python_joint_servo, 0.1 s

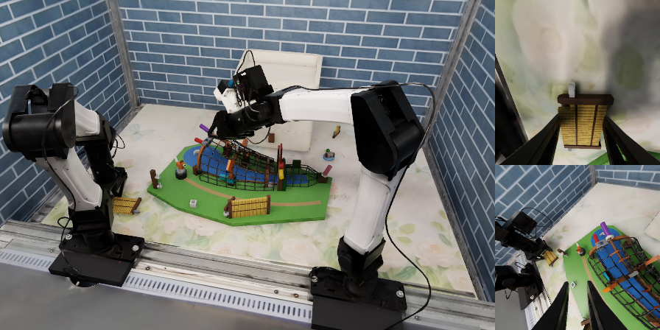R joints 51 91 69 -16 -14 15, 261 76 217, 30 74 -60, 73 -58 -36, 25. L joints 19 74 30 -47 -1 -74, 150 361 19, -2 1 -100, 100 6 -2, 59. Camera -467 -153 704, 77 15 -62, 20 -98 0
right.servo_j([0.898, 1.582, 1.212, -0.288, -0.237, 0.269])
right.gripper.move(0.025)
left.servo_j([0.327, 1.291, 0.524, -0.825, -0.017, -1.296])
left.gripper.move(0.059)

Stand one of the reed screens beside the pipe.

right.servo_j([0.911, 1.615, 1.218, -0.248, -0.225, 0.275])
right.gripper.move(0.026)
left.servo_j([0.318, 1.208, 0.658, -1.021, 0.007, -1.267])
left.gripper.move(0.019)
